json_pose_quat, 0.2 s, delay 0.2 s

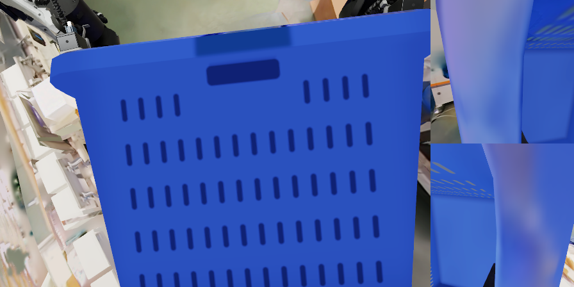R 319 -191 1282, 98 17 12, 17 -98 5, 10. L 317 274 1272, 98 -13 13, -13 -99 1, 10. Camera 460 15 1632, -21 -6 -98, 7 99 -7
{"right": {"position": [0.319, -0.191, 1.282], "rotation": [0.048, -0.659, -0.073, -0.747], "gripper": 0.010}, "left": {"position": [0.317, 0.274, 1.272], "rotation": [0.051, 0.660, -0.040, 0.748], "gripper": 0.010}}

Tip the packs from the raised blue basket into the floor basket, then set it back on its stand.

{"right": {"position": [0.319, -0.196, 1.240], "rotation": [0.013, -0.700, -0.077, -0.709], "gripper": 0.000}, "left": {"position": [0.318, 0.278, 1.229], "rotation": [0.026, 0.705, -0.023, 0.709], "gripper": 0.000}}
